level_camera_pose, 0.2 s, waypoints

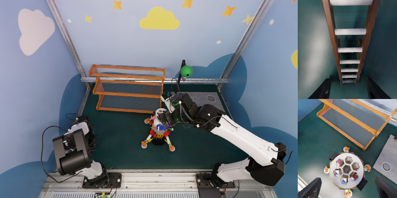R 99 578 388, -40 71 58, 81 -1 58, 88. L -350 865 322, -17 98 -6, -34 0 94, 59. Camera 882, 2 77 64, 100 -2 0
R525644347460571558581499558088 L413716330483598494466500594059

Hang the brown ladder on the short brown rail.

R525644347460571557581499558089 L413716330483598494466500594019
